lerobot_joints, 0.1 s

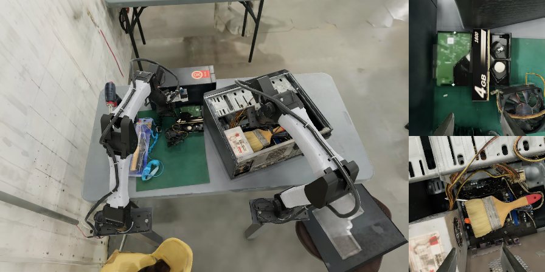R joints 21 79 83 -72 10 16, 291 -229 236, 42 -2 -91, 5 -100 5, 44. L joints -17 135 127 -72 25 67, 455 100 109, 3 -45 -89, -100 -7 0, 49. Camera -187 -2 979, 50 -3 -87, -7 -100 -1
{"right_j1.pos": 21.1, "right_j2.pos": 79.2, "right_j3.pos": 83.5, "right_j4.pos": -72.2, "right_j5.pos": 10.3, "right_j6.pos": 15.9, "right_grip.pos": 47, "left_j1.pos": -16.8, "left_j2.pos": 134.9, "left_j3.pos": 126.6, "left_j4.pos": -72.3, "left_j5.pos": 25.5, "left_j6.pos": 67.3, "left_grip.pos": 54}

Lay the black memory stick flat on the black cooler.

{"right_j1.pos": 20.3, "right_j2.pos": 79.6, "right_j3.pos": 86.9, "right_j4.pos": -73.6, "right_j5.pos": 6.6, "right_j6.pos": 12.9, "right_grip.pos": 49, "left_j1.pos": -17.2, "left_j2.pos": 135.0, "left_j3.pos": 126.2, "left_j4.pos": -71.9, "left_j5.pos": 26.1, "left_j6.pos": 67.4, "left_grip.pos": 53}
